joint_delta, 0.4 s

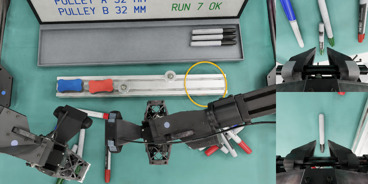R joints 15 27 4 1 61 13, -117 -46 46, 0 -3 -100, 100 3 0, 31. L joints -29 8 33 -18 49 -85, -200 204 52, -21 10 -97, -38 -92 -1, 28. Camera -130 1 681, 20 0 -98, 0 -100 -1

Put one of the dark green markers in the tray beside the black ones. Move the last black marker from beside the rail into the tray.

R502535522500455501498 L491551513473448523499
